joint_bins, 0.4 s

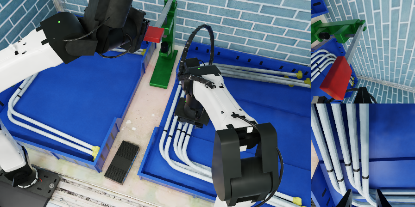R joints 26 103 82 -68 1 30, 302 -158 104, 0 -1 -100, -6 -100 1, 32. L joints -43 100 110 -37 -27 -98, 412 20 385, 88 -21 -42, 38 -19 90, 0. Camera -63 -160 800, 50 17 -85, 29 -96 -1

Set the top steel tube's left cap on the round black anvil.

128 128 128 128 128 128 84 128 129 130 127 128 127 1
